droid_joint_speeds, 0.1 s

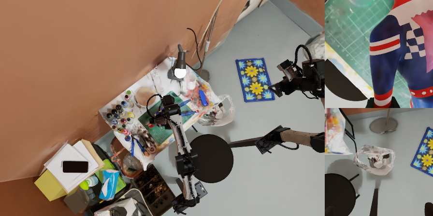R joints -14 76 98 -84 -7 -12, 270 -355 315, 47 1 -88, 0 -100 -1, 94. L joints -18 133 121 -83 -2 -79, 412 181 86, -7 7 -100, 87 -48 -9, 14. Camera 283 312 1185, 21 -13 -97, -53 -85 0

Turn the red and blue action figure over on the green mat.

[0.00, 0.00, 0.00, 0.00, 0.00, 0.00, 0.00, 0.00, 0.07, 0.07, -0.06, 0.00, 0.00, 1.00]
